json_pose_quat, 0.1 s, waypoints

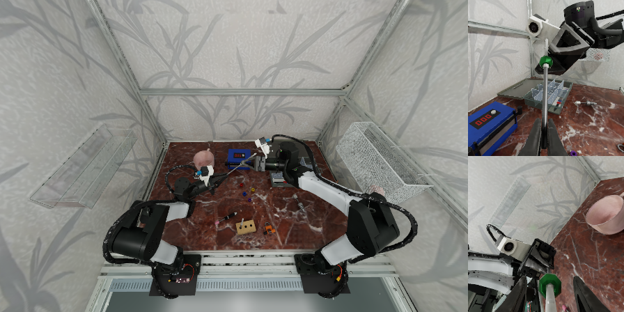R 352 10 268, 18 97 -14, 61 -22 -76, 44. L 316 98 216, 39 -91 11, -92 -39 0, 6. Camera -45 55 798, 63 1 -77, 0 -100 -1
{"right": {"position": [0.352, 0.010, 0.268], "rotation": [0.595, -0.730, -0.188, -0.278], "gripper": 0.044}, "left": {"position": [0.316, 0.098, 0.216], "rotation": [0.410, 0.557, -0.368, 0.621], "gripper": 0.006}}

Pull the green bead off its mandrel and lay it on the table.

{"right": {"position": [0.351, 0.010, 0.266], "rotation": [0.598, -0.729, -0.188, -0.276]}, "left": {"position": [0.317, 0.100, 0.215], "rotation": [0.406, 0.565, -0.359, 0.622], "gripper": 0.000}}
